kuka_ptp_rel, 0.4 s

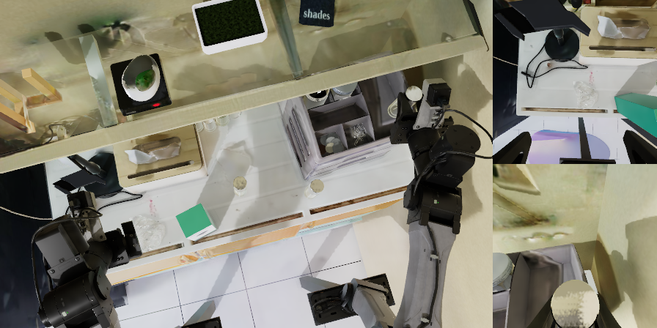R joints -29 73 71 -17 -17 -8, 388 -378 295, 93 -18 -33, -19 -98 1, 31. L joints 13 77 98 -85 5 10, 271 268 260, 45 2 -89, 3 -100 0, 92. Camera 161 15 1096, 21 -5 -98, -24 -97 0

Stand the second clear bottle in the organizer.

R: PTP_REL {A1 0.50, A2 1.75, A3 1.87, A4 -1.70, A5 -0.38, A6 -0.66}
R: GRIP(19.5)
